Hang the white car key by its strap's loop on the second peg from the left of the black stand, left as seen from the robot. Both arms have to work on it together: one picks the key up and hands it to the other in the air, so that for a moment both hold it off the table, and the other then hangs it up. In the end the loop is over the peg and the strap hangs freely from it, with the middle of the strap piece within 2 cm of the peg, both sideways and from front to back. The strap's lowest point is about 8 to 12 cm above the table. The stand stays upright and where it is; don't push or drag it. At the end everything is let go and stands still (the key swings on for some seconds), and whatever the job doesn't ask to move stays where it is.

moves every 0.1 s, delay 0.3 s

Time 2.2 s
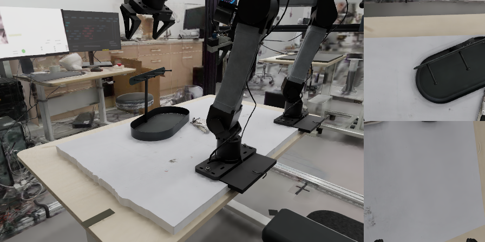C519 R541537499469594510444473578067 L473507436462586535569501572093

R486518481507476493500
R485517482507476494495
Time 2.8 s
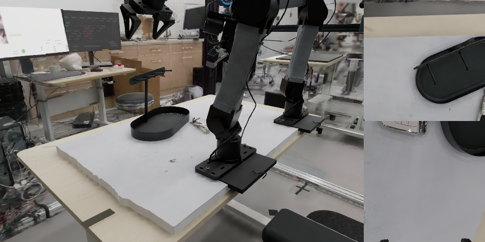C519 R535546488476597507416476549058 L473507436462586535569501572093

R478508481506475498495
R478508481506475498495
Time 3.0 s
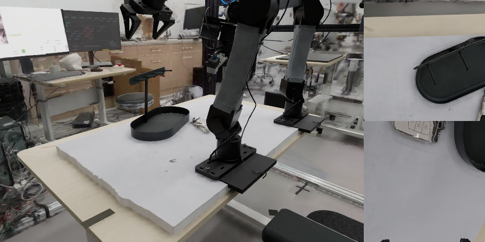C519 R533550484480598506410480537057 L473507436462586535569501572093

R477508481506475498500
R478509481506475498495
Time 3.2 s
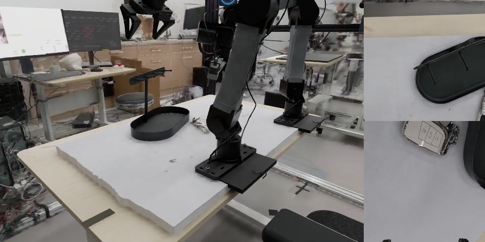C519 R531553481483598506405482525054 L473507436462586535569501572093

R478509480506475498500
R477510480506475497500
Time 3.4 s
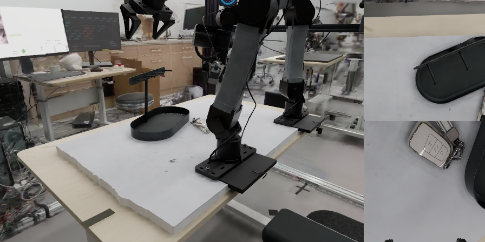C519 R529555477486599506402485512051 L473507436462586535569501572093

R477510480506475497500
R479510482505476497495
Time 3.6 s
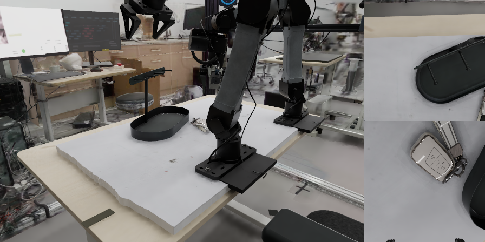C519 R527558474488599507401488500048 L473507436462586535569501572093

R482507484505479498495
R484505487504482499500
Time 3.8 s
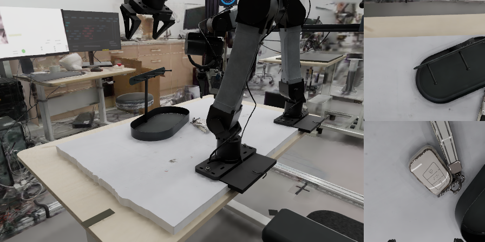C519 R524561470490599507401491487047 L473507436462586535569501572093

R487501492503487500500
R488501494503490500500
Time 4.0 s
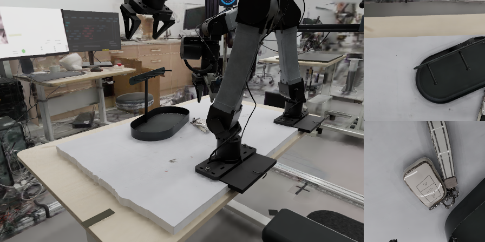C519 R522563467491599508403494475044 L473507436462586535569501572093

R488500494503491500500
R490502493503491499500
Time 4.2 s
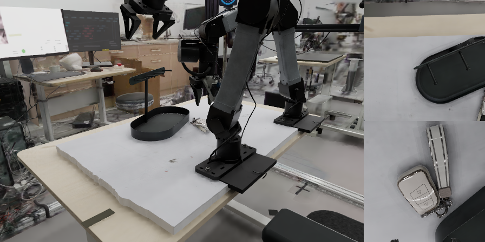C519 R520565464492599509406495467043 L473507436462586535569501572093

R491502493502491499500
R490502494502491500500
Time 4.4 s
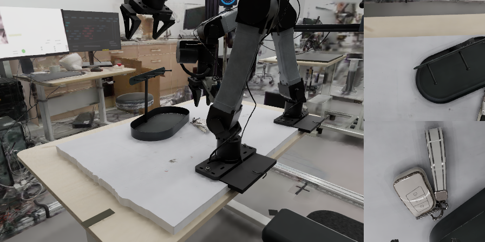C519 R519565464492599509407496462043 L473507436462586535569501572093

R490501494502492500500
R491501494502493500500
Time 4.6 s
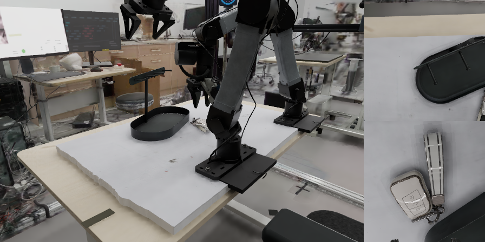C519 R518566462493599510409498459043 L473507436462586535569501572093

R492499496502495500500
R494498498502497501500
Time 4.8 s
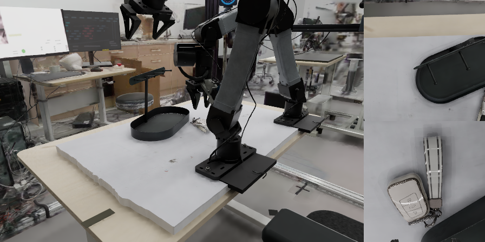C519 R518567462493599510411499455043 L473507436462586535569501572093

R494497499
R494497500
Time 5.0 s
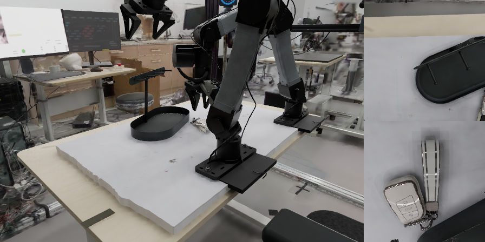C519 R517567461494599511412499452043 L473507436462586535569501572093

R494497500
R494497499
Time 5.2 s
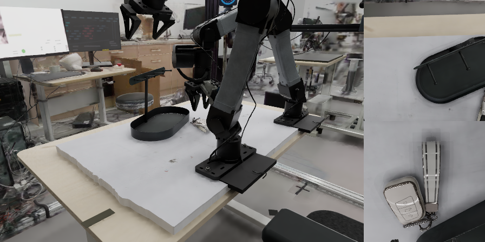C519 R517567460494599511413500452043 L473507436462586535569501572093

R496498499
R498500500
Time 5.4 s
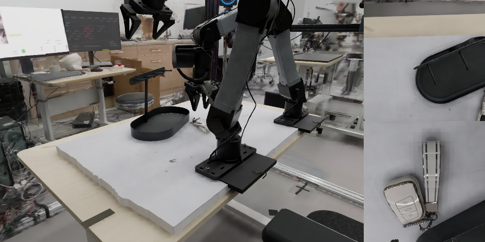C519 R517567461494599511413500451043 L473507436462586535569501572093

R499500500
hold
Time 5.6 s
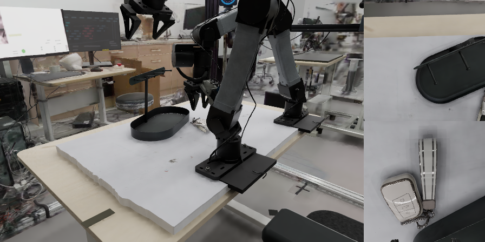C519 R516567460493599511413499451043 L473507436462586535569501572093

hold
hold
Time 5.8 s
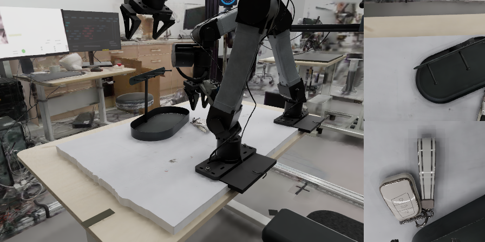C519 R516567460492599512413499451043 L473507436462586535569501572093

hold
R504510492500499500500
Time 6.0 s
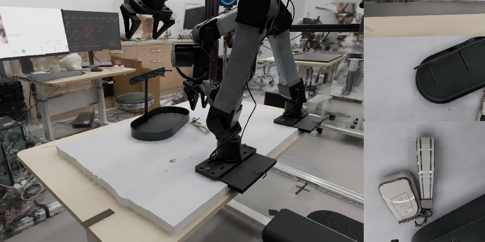C519 R515567460492599512413499451043 L473507436462586535569501572093

R509519483
R515528478500499498500
R520531481500500496500
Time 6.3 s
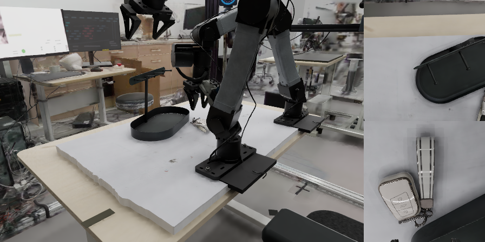C519 R515567460492599512413499450043 L473507436462586535569501572093

R516526488500502497500
R513524494500503498500
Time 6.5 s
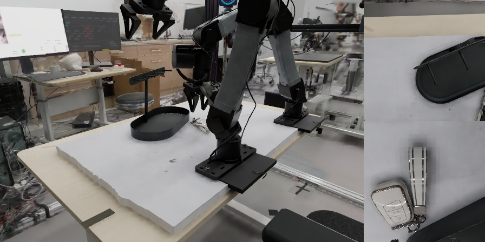C519 R516569456490599511415497448043 L473507436462586535569501572093

R511522497500503498500
R511522498500503497500
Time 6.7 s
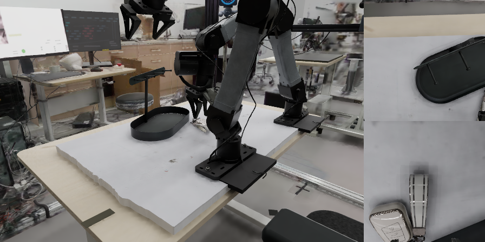C519 R518573453491599511416498446043 L473507436462586535569501572093

R510518500500503497500
R509516501500503498500
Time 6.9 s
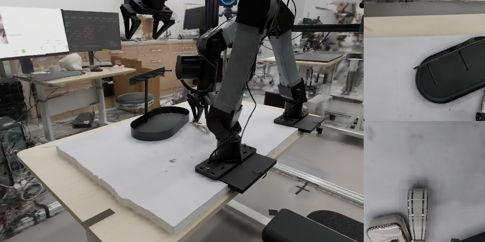C519 R518575451490599511416498446043 L473507436462586535569501572093

R508516502500502498500
R508516502500502497500
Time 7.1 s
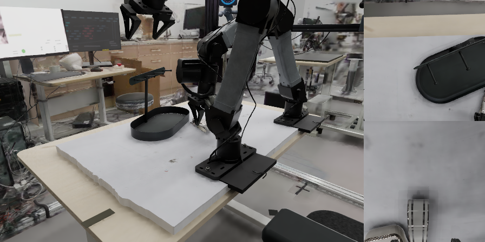C519 R519577451491599511416498446043 L473507436462586535569501572093

R509517502500502497500
R509517502500502497500
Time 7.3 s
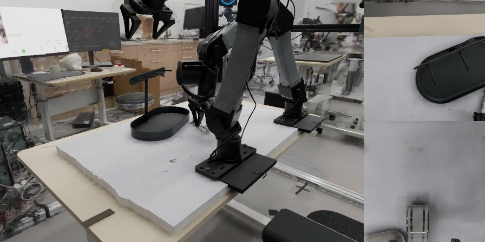C519 R519579451491599511416498446043 L473507436462586535569501572093

R509515502500502498500
R508512502500502498500
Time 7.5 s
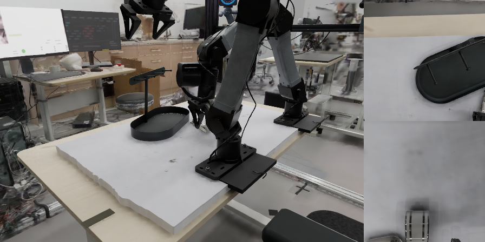C519 R519580451491599511416498447043 L473507436462586535569501572093

R508509502500502498500
R508508502500502498500
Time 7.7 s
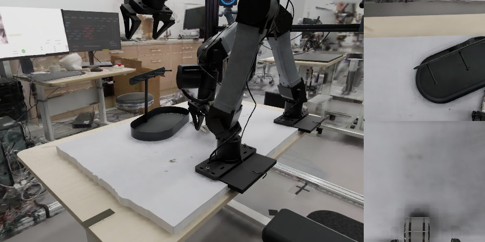C519 R519582451491599511416498447043 L473507436462586535569501572093

R508508502500502498500
R508508502500502497500
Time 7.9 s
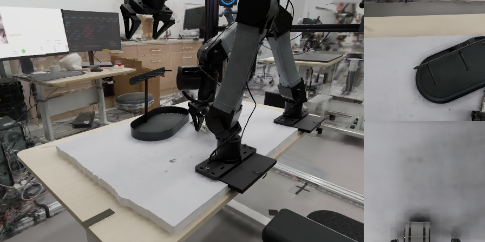C519 R519583451491599511416498447043 L473507436462586535569501572093

R506506501
R506505501
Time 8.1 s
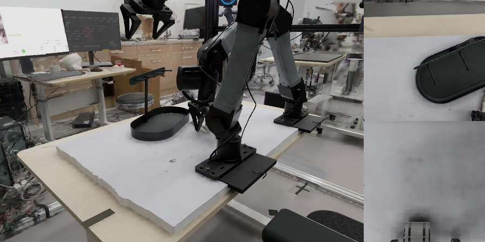C519 R519583451491599511415498447043 L473507436462586535569501572093

R506505501
R506503501500501498465
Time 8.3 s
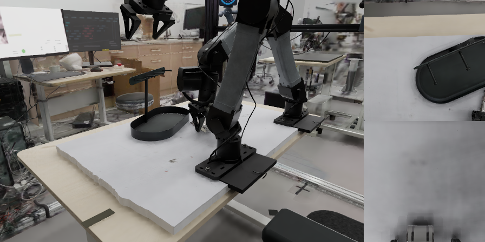C519 R519583451491599512415498447043 L473507436462586535569501572093

R506500502500501498465
R505500501500501498484
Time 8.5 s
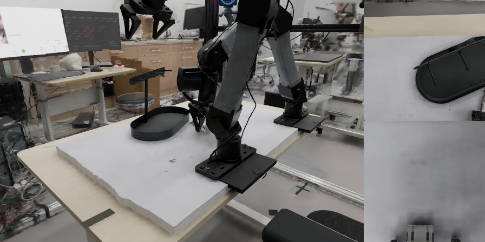C519 R519583451491599512415498447043 L473507436462586535569501572093

R504501501500501499493
R503501500500501499493
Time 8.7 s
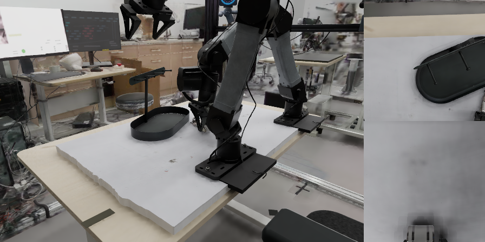C519 R520583451491599512415499447020 L473507436462586535569501572093

R503501500500501499493
R503500500
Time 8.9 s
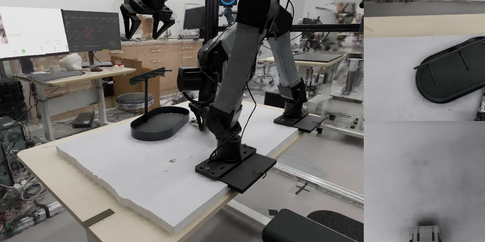C519 R520583451491599512415499447015 L473507436462586535569501572093

R503501500
R503500500
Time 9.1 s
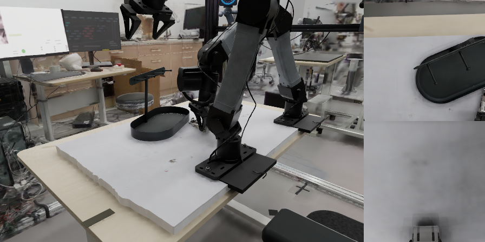C519 R520583451491599512415499448015 L473507436462586535569501572093

R503501500
R503501500
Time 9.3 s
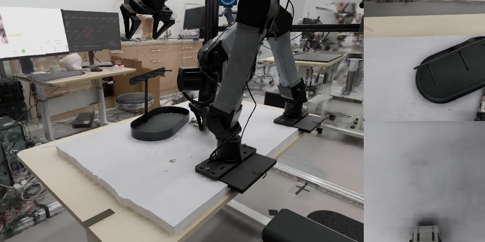C519 R520583451491599512415499448015 L473507436462586535569501572093

R503500500
R503501501
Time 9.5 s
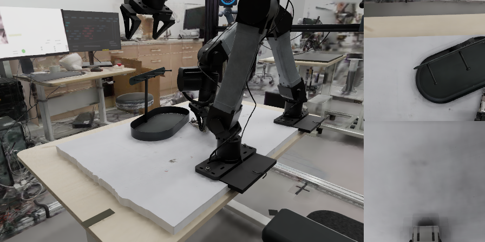C519 R520583451491599512414499448015 L473507436462586535569501572093

R503500501
R507487498494500496490
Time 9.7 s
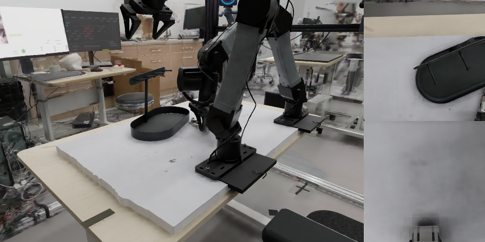C519 R520583451491599512414499448015 L473507436462586535569501572093

R511474496488500492490
R510461490482500492490
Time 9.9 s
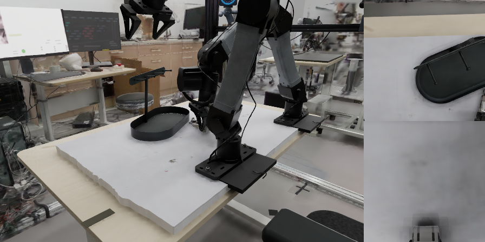C519 R520583451491599512414499448015 L473507436462586535569501572093

R502449484476500495490
R491451484478500502490
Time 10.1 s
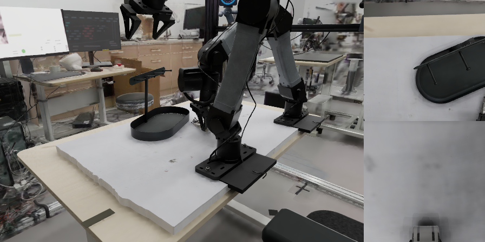C519 R523583452497599512414504448015 L473507436462586535569501572093

R486449486477502504490
R489448489477504503490
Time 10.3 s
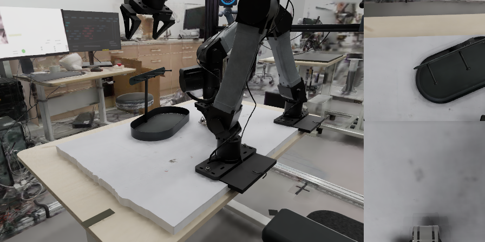C519 R529580452509599507415511449015 L473507436462586535569501572093

R486446493475508503490
R482444494475510505490
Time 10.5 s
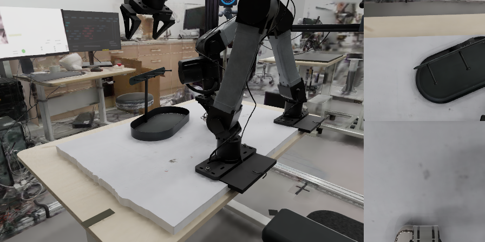C519 R530574450512599498414510449015 L473507436462586535569501572093

R478445497475512507490
R477447499476514508490
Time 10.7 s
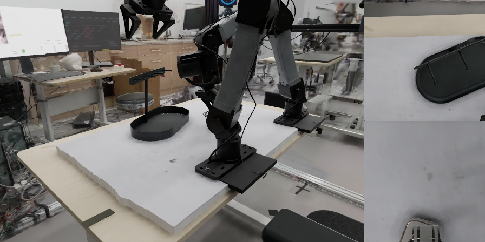C519 R531570450517598489413509452015 L473507436462586535569501572093

R476447501476516508490
R476446502477517508490
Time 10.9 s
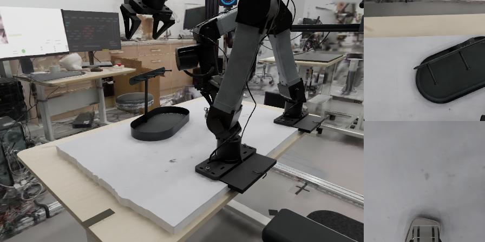C519 R530564450518596478410507457015 L473507436462586535569501572093

R476446503477518508490
R476445504477519507490
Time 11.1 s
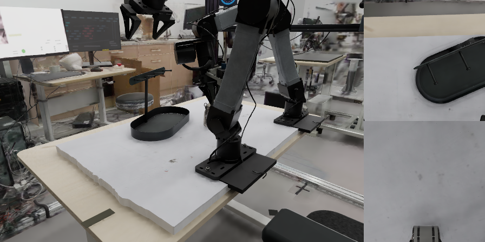C519 R528559451516593467407503464015 L473507436462586535569501572093

R477444505477519507490
R476443505478520507490
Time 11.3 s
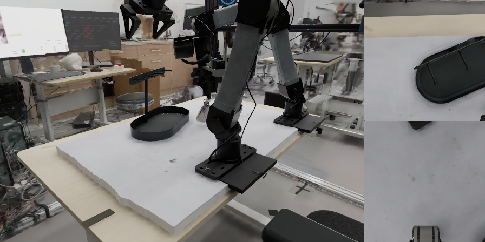C519 R526554452513589457404501472015 L473507436462586535569501572093

R478443505478520507490
R479442506478520507490
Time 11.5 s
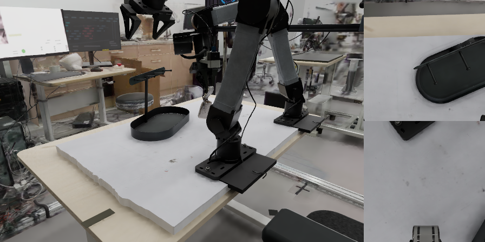C519 R524549453510585448402500482015 L473507436462586535569501572093

R480441507478520507490
R480440508478520507490
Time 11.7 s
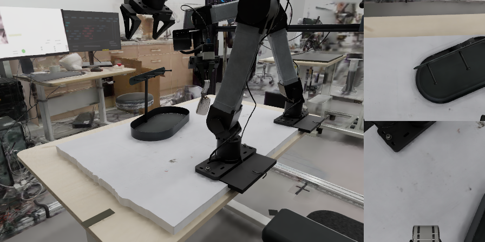C519 R521545455505580440400499492015 L473507436462586535569501572093

R480439508478520507490
R480438509478520507490
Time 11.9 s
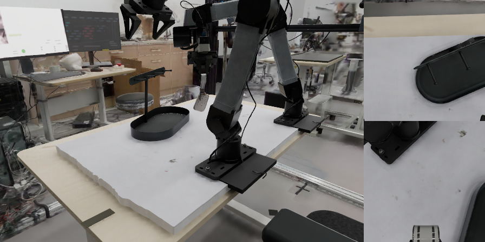C519 R519540456499574433400500502015 L473507436462586535569501572093

R481438509479520507490 L513501508505499505491
R483439509480519507490 L525502515509498510491
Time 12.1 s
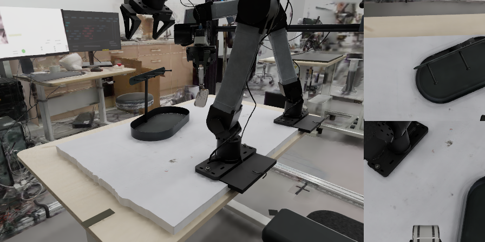C519 R517536458493568427401503513015 L473507436462586535569501572093

R490448506483515505490 L528499513509498510495
R494451506483514503490 L531495510511495511490
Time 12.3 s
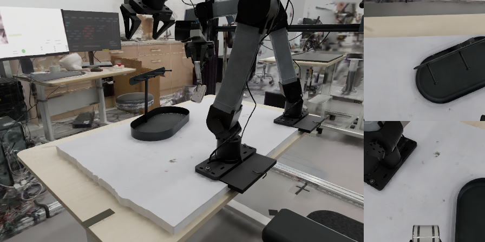C519 R514531459485561422403504522015 L473508437462586535569501572090

R493454508482515502490 L530498513512493512490
R495459508484512501490 L525502510510493509495
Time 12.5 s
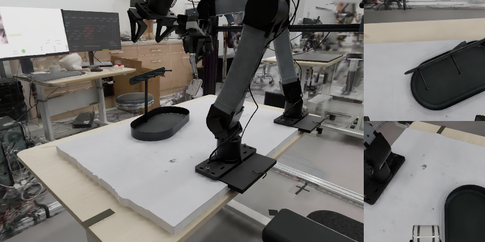C519 R510525461475554420405503531015 L477509440458582539571502571084

R498457508483513499490 L523500507511491510491
R496455509482514501490 L524499510512490512491
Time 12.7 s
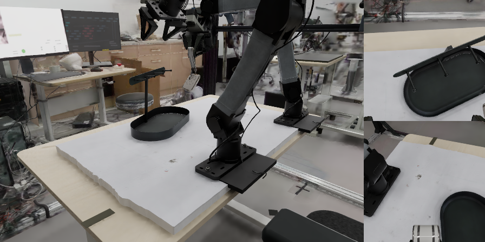C519 R508520461469549418407504537015 L482508444453576545571503570077

R499459508484512500490 L520500507510490510500
R501457508483512497490 L517498505512487512491
